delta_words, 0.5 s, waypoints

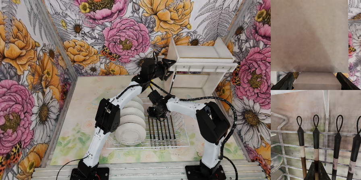R 106 823 462, -22 96 17, 97 22 2, 7. L 215 539 634, 89 2 45, 1 -100 3, 74. Camera 868, -1 76 65, 100 1 0

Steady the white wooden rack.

R near 6 tipnear 1 ccw 1 tipright 1 close 7 L up 2 tipaway 1 close 27
